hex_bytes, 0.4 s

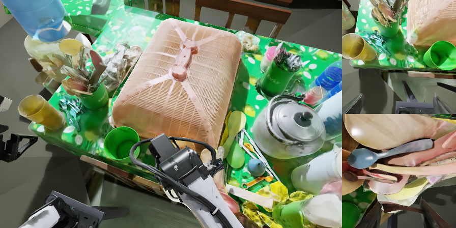R 50 603 75, 18 98 5, 36 -2 -93, 51. L -406 454 174, 20 83 52, 94 -1 -34, 92. Camera 768, 0 89 46, 100 0 0

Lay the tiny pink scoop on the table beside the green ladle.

A9789680B8B27E1537744800800800800800800000
